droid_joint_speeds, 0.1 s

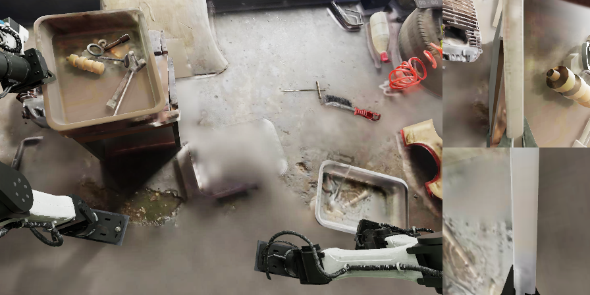R joints -69 121 33 17 -9 28, 134 -566 117, 27 -25 -93, -95 6 -29, 6. L joints 31 89 82 -65 19 0, 317 418 430, 42 -13 -90, 41 -86 32, 6. Camera 21 0 1057, 31 -4 -95, 18 -98 10

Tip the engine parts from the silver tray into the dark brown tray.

[-0.02, 0.38, 0.05, 0.29, 0.01, 0.07, 1.00, 0.00, 0.04, -0.09, 0.12, -0.01, -0.01, 1.00]
